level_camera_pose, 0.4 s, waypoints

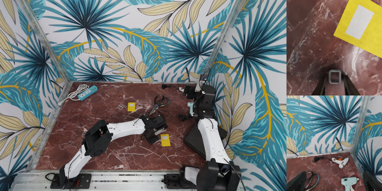R 308 567 536, 14 24 96, 99 0 -14, 92. L 76 868 351, 19 98 10, 46 0 -89, 29. Camera 882, 2 77 63, 100 -2 0
R577642384514524596599500486092 L519717338519598510546500411029

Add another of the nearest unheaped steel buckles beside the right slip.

L507702341519598512560498420036
